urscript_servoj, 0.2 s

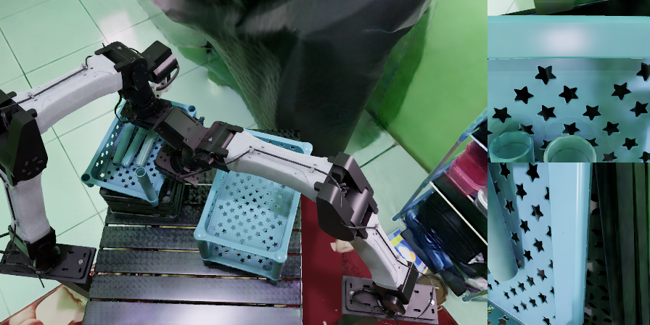R joints 68 128 115 -43 -7 80, 198 136 139, 10 57 -82, -15 -80 -58, 12. L joints -33 111 98 -73 1 -23, 319 187 129, 5 -5 -100, -19 -98 4, 21. Camera -216 -87 984, 48 5 -88, 11 -99 0
servoj([1.1806, 2.2264, 2.0105, -0.7480, -0.1249, 1.3964]) # right
rq_move(222) # right
servoj([-0.5799, 1.9359, 1.7053, -1.2731, 0.0168, -0.3975]) # left
rq_move(199) # left

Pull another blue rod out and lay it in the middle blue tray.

rq_move(255) # right
servoj([-0.5807, 1.9496, 1.6903, -1.2734, -0.0202, -0.4053]) # left
rq_move(210) # left
